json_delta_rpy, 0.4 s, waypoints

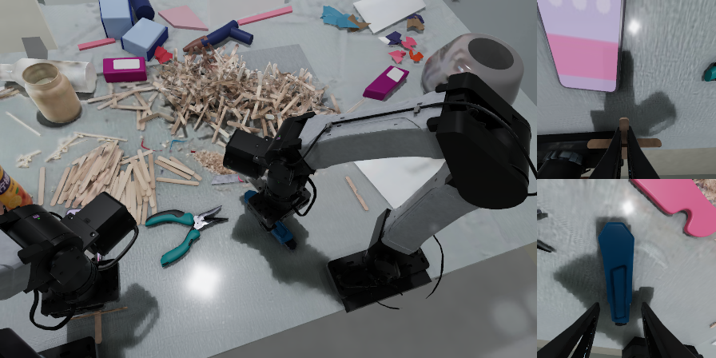R 150 -145 33, -1 -2 -100, 35 -94 1, 54. L 83 196 51, -3 4 -100, -10 -99 -4, 8. Camera -119 37 703, 46 -25 -85, -32 -94 11

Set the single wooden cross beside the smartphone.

{"right": {"position": {"x": 1.1, "y": 2.2, "z": -18.5}, "rotation": {"roll": 1.0, "pitch": -0.5, "yaw": -0.1}, "grip": 0.58}, "left": {"position": {"x": 7.7, "y": -2.2, "z": -29.7}, "rotation": {"roll": -1.7, "pitch": -1.4, "yaw": 2.6}, "grip": 0.00}}
